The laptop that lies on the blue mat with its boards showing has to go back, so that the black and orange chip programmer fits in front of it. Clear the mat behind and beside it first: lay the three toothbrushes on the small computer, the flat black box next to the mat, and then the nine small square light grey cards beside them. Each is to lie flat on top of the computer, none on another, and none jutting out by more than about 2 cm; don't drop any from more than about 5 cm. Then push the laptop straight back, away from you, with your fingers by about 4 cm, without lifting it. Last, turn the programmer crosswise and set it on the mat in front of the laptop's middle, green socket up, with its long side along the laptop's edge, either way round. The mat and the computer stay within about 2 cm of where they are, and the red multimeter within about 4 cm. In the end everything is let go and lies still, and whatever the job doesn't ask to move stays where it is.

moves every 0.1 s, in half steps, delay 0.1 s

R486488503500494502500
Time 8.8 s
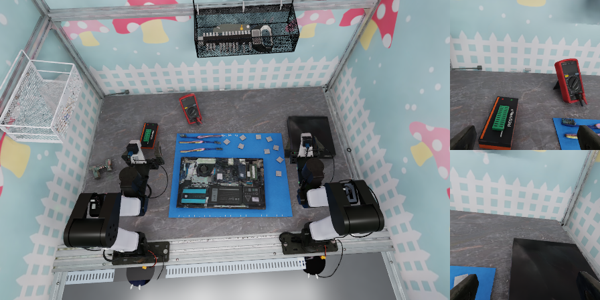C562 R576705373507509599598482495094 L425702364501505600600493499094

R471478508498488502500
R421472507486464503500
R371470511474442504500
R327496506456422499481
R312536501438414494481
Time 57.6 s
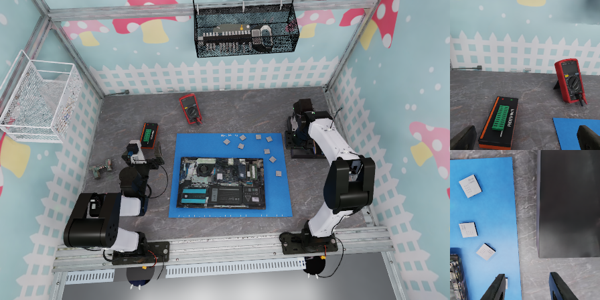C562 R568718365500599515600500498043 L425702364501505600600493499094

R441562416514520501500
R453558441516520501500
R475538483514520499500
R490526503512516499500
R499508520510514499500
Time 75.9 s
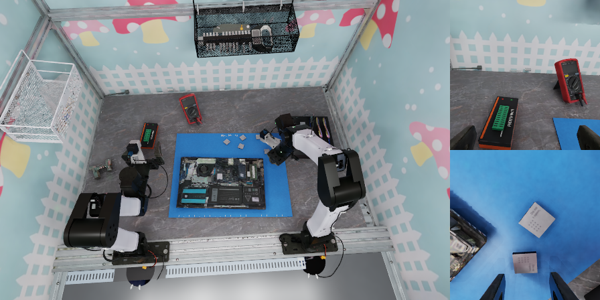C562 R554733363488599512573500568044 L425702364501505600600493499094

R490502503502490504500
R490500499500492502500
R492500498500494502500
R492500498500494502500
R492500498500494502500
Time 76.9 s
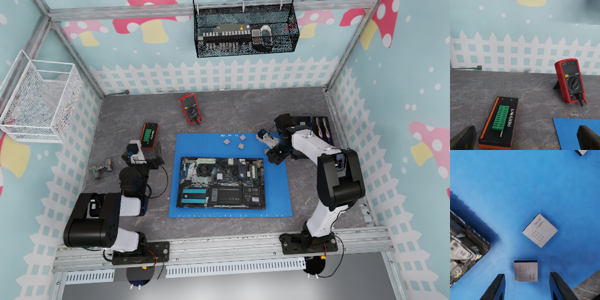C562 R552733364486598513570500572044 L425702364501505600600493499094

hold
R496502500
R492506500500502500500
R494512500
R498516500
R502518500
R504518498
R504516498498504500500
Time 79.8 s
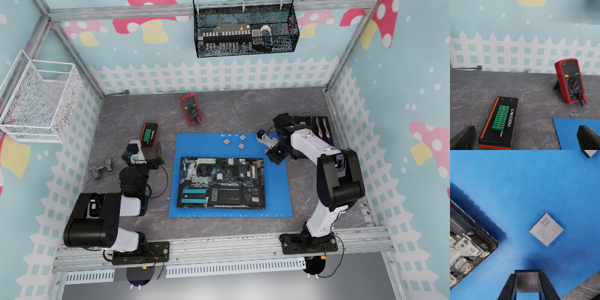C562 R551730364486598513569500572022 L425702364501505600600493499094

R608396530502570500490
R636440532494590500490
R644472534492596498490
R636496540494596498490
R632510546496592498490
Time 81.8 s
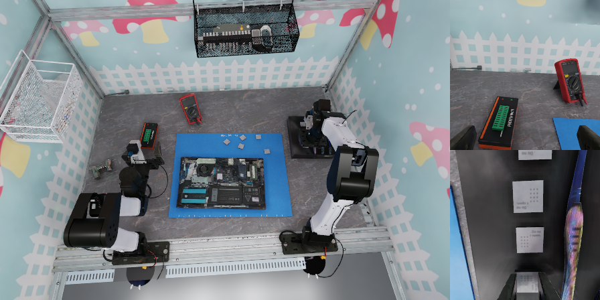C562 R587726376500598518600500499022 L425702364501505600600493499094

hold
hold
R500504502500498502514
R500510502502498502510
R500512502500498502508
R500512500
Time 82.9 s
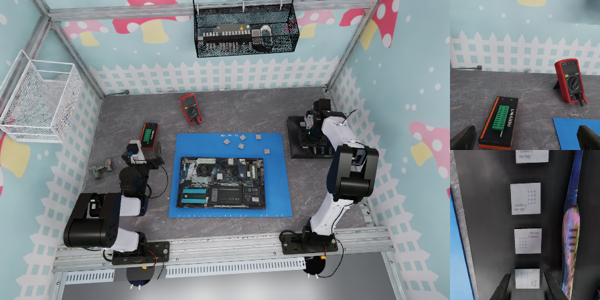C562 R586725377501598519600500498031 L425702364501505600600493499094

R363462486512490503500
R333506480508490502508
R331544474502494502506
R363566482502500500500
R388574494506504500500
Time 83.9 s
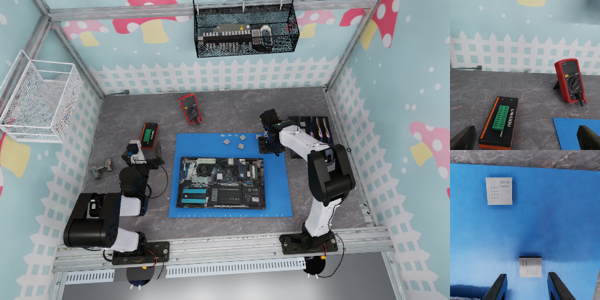C562 R546732373498597524600500508040 L425702364501505600600493499094

R502508498
R502508496
R502508494
R502508494
R502504496
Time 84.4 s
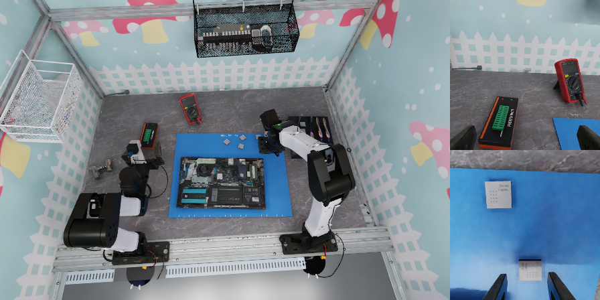C562 R547733373498597525600500507040 L425702364501505600600493499094

hold
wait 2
R500502506
R501506510
R501506512
R499508510
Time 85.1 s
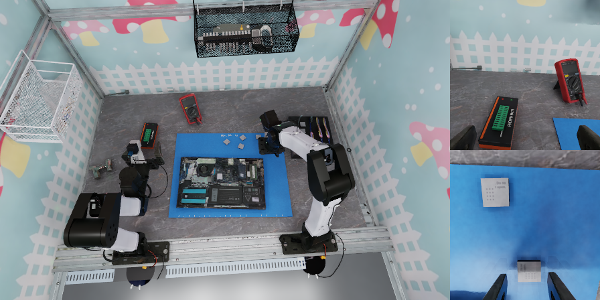C562 R547734373499597524600500507040 L425702364501505600600493499094

R497508510
R497508510
R500512504500498500500
R500518500498498498500
R502518496
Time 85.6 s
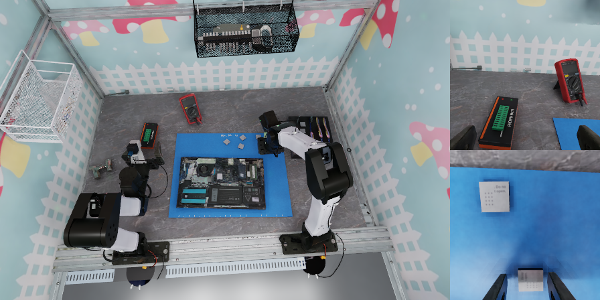C562 R546736374499597524600500507040 L425702364501505600600493499094

R502520494496500498500
R500500500500500500500
hold
R500498500
R502496500
R502494498
R502494498
R502492498
R502490496
R502490496
R502492496500500500460
R502494496500500500460
R502494496500500500479
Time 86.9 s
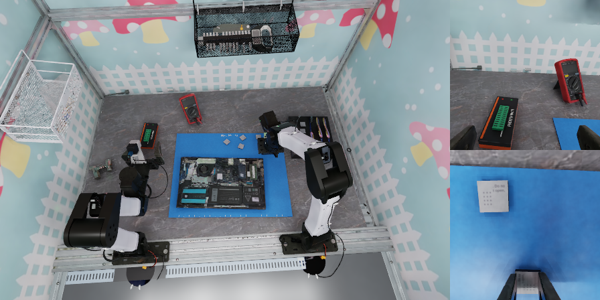C562 R546736374499597524600500507022 L425702364501505600600493499094

R502496496500500500479
R500466500502500500479
R500436504504500502490
R515404517
R526376538508502502490
R558384571506504502490
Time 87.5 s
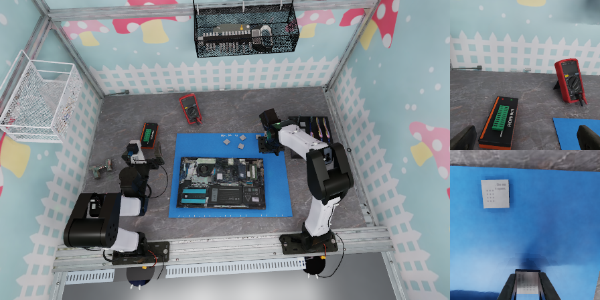C562 R547731375499597524600499506022 L425702364501505600600493499094

R591410589498504500490
R610454601492502500490
R612500599484500497490
R601530586482496499490
R589534583484494501490
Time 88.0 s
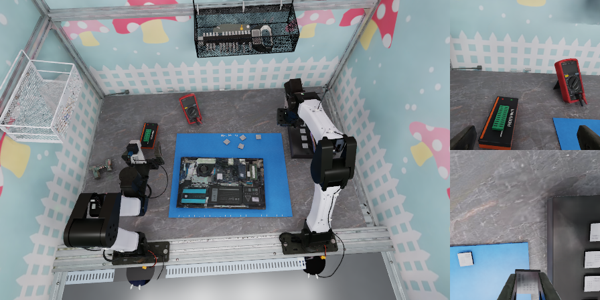C562 R567717398502596528600499496022 L425702364501505600600493499094

R560528564492492504490
R536526544498490504490
R509530511496490504490
R494532500498490504490
R490524499500492504490
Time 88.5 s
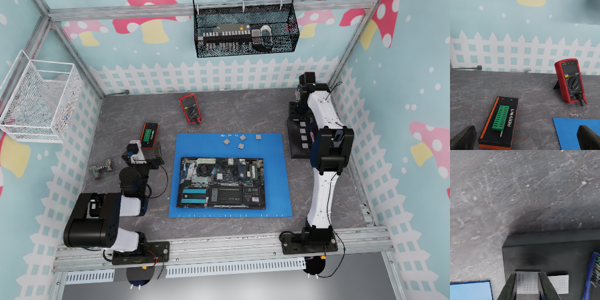C562 R580723409503597524600498495022 L425702364501505600600493499094

R490520499500492504490
R490502505502494504490
R489496509504494504490
R492496508504494504490
R492496508504494504490
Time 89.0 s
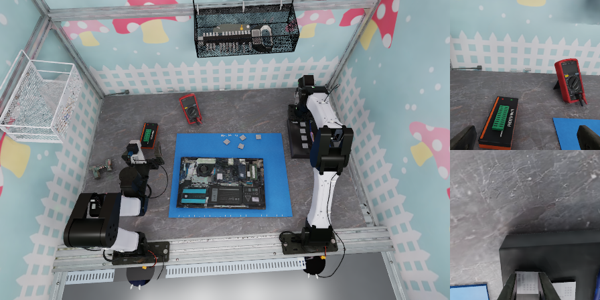C562 R580727408503597523600498496022 L425702364501505600600493499094

R492496506502494504490
R494496504
R496496502
hold
hold
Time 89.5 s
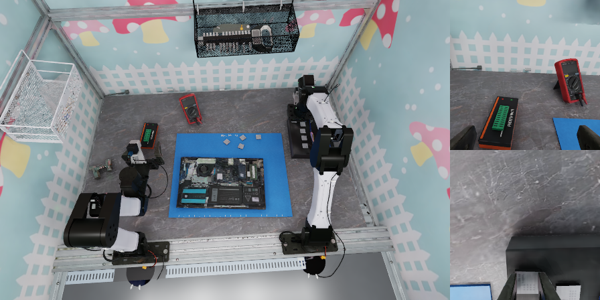C562 R579727409500597524600500499022 L425702364501505600600493499094

hold
hold
R502504498
R502506496
R502506498
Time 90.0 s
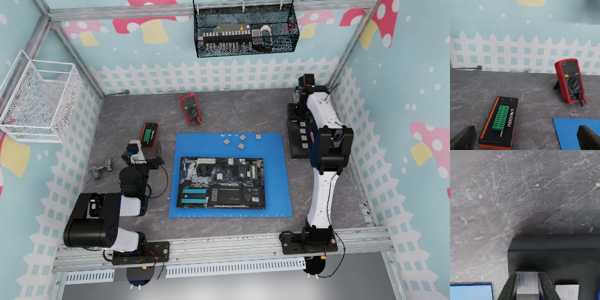C562 R579726409500597525600500499022 L425702364501505600600493499094

R502504498
R502504498
hold
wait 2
R500504500500500498514
R500510500500500498510
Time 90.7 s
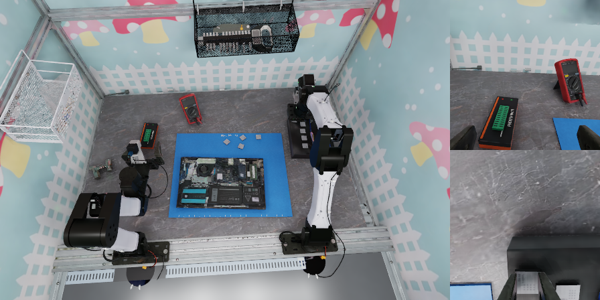C562 R579726409500597524600500499022 L425702364501505600600493499094

R500512500500500498508
R500514500
R500498500
R500484498
R494468496
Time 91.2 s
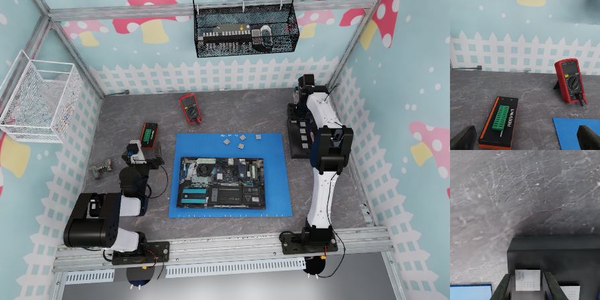C562 R579726409500597524600500499031 L425702364501505600600493499094

R488454493
R447464477500498500500
R406480457498496500500
R361488436496494500509
R338478433500494500509
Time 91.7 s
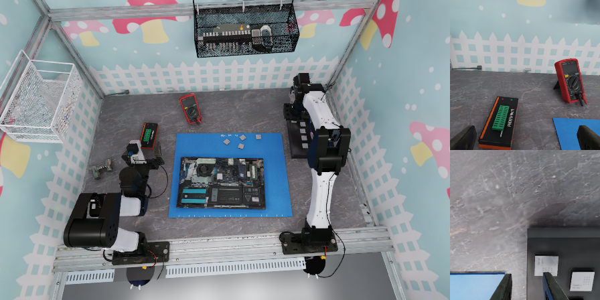C562 R571725405500598520600500502033 L425702364501505600600493499094

R341480443508498500509
R355496448510502501500
R404528460506506500500
R443552477504510498500
R480540495506512498500
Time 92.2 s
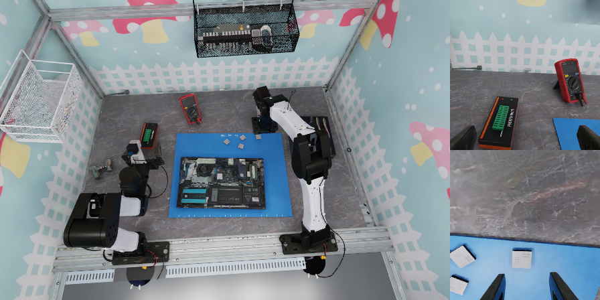C562 R539729392498599516599500512043 L425702364501505600600493499094

R502526508508512498500
R505514510506508498500
R506510506504508498500
R506508502502506498500
R506510500502506496500
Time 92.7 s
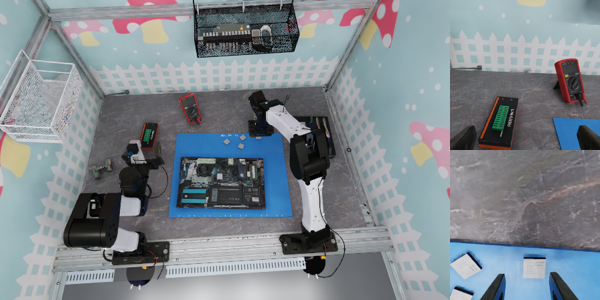C562 R537732392498598518600500510043 L425702364501505600600493499094

R508510500502506496500
R508510498500506496500
R508508498
R504506498
R502504498
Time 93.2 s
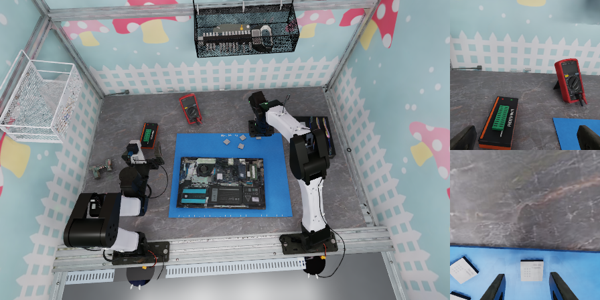C562 R538733392499598519600499507043 L425702364501505600600493499094

R502504498
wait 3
R502502502
R504506506500502502500
R504510506
R502514504
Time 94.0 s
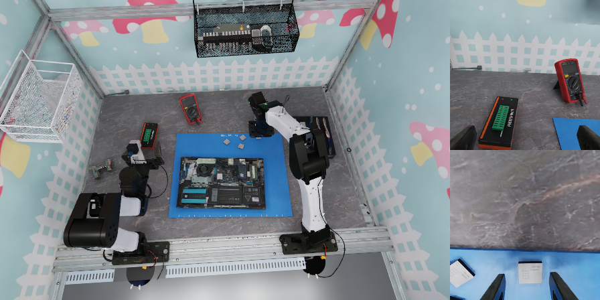C562 R538734392500598518600499507043 L425702364501505600600493499094

R502512504
R502514502
R502514502500502502500
R500500500500500500500
hold
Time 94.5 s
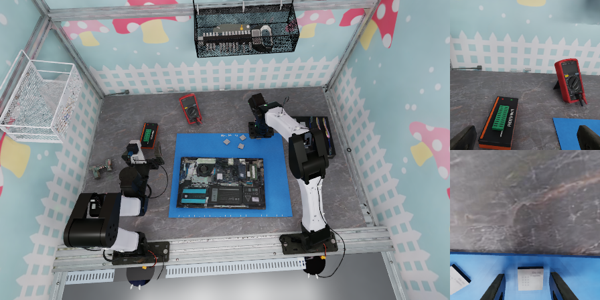C562 R538736392500598518600498507043 L425702364501505600600493499094

R500498500
R500496498
R500494498
R500492498
R502490498
R502490498
R502488496
R502486496
R502484496
R502484496
R502486496500500500460
R502488496500500500460
R502488496500500500478
R502490496500500500479
R500458498502500500479
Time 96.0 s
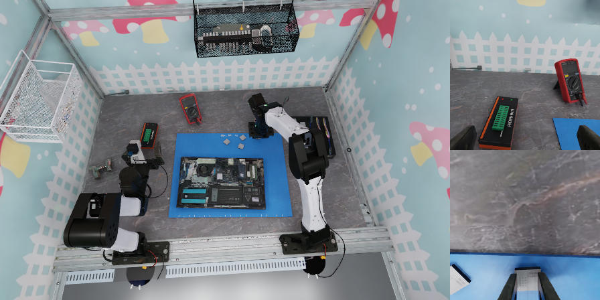C562 R538736392500598518600498506021 L425702364501505600600493499094

R500428500504500502479
R514404505
R527382512508502502490
R573380516508504502490
R613386519506504502490
R645414520504504502490
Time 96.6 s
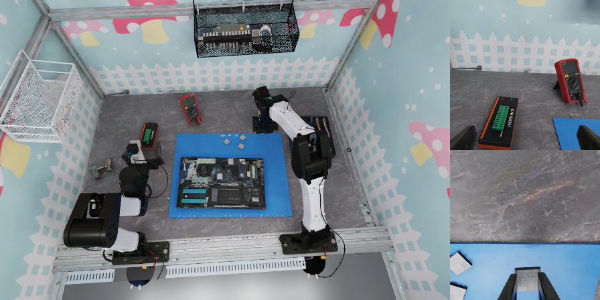C562 R544727393502598517600498503021 L425702364501505600600493499094

R653440523504502502490
R635466518502498502490
R615478517502494502490
R569486516504490504490
R535498514504488504490
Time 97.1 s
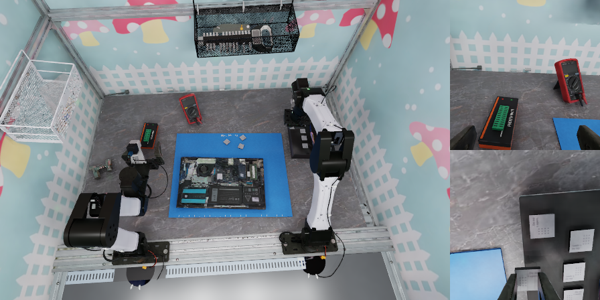C562 R576723397505599516600496493021 L425702364501505600600493499094

R501512510504486504490
R489520509504488504490
R490516507504490504490
R490508507504492504490
R490498507504494504490
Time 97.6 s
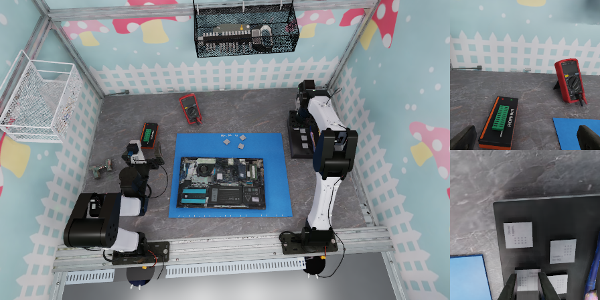C562 R580726398504599516600496496021 L425702364501505600600493499094

R490496505504494504490
R490496503502494504490
R490496501502494504490
R492494502502494504490
R494494502
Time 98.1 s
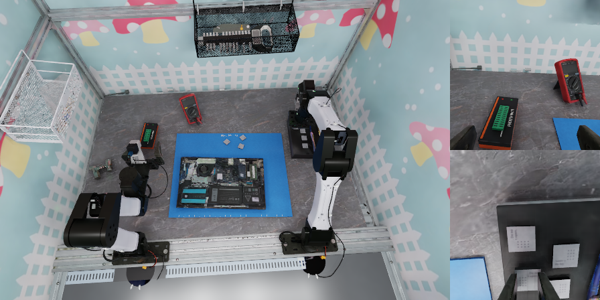C562 R579726399503598518600497497021 L425702364501505600600493499094

R496496502
R498496500
R500496500
R500496500
R500496500
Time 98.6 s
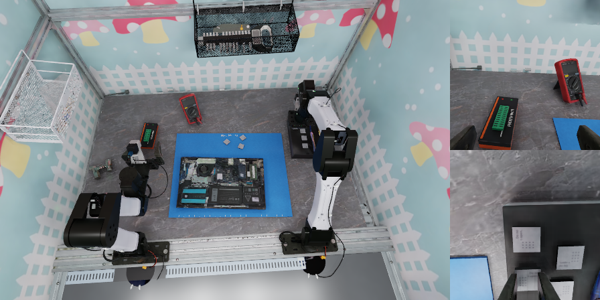C562 R579726399502598518600499499021 L425702364501505600600493499094

R500494500
R500494500
R500494500
R500496500
R500496500
R500496500
R500496500
R500496500
R500496500
R500494502
R500496502
R500494502
R500500502500500500514
R500504502500500500510
R500506502500500500508
R500508502
R500492502
R500476502502500500500
